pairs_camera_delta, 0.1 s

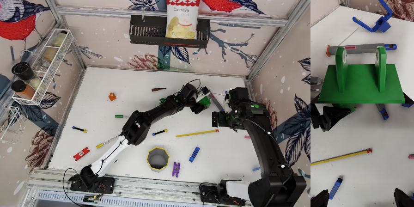R 321 93 819, 1 28 96, 100 8 -3, 89. L 276 -6 1033, 79 3 61, 35 79 -49, 74. Camera 935, 1 -53 -85

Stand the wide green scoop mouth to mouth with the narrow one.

R: position x=+0 y=+0 z=+0 rotation rx=+0.1 ry=+0.0 rz=+0.0 | L: position x=-21 y=-26 z=-42 rotation rx=+2.1 ry=+3.7 rz=+0.9 grip=-41
